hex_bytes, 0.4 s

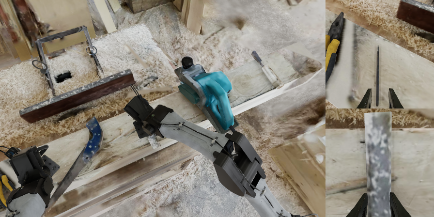R -62 787 322, -17 93 34, 90 1 43, 34. L -425 754 153, -51 77 38, 60 0 80, 27. Camera 806, 0 89 45, 100 0 0

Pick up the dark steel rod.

8027FC7FE800800800FFF8067FB8047FC8047FBB77
